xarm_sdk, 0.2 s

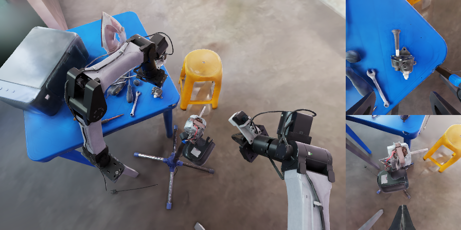R 345 -84 224, 10 60 -79, 99 -17 -1, 0. L 400 328 120, 11 1 -99, 17 -99 1, 75. Camera 88 -12 803, 32 23 -92, 60 -80 0
right.set_servo_cartesian([345.1, -83.9, 223.6, -179.6, -37.7, 80.0])
right.set_gripper_position(0)
left.set_servo_cartesian([399.7, 328.0, 119.7, 179.5, -6.1, 9.8])
left.set_gripper_position(693)

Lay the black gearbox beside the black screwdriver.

right.set_servo_cartesian([345.2, -83.8, 223.8, -179.6, -37.7, 80.1])
left.set_servo_cartesian([400.8, 329.4, 120.8, 179.7, -6.7, 10.1])
left.set_gripper_position(697)
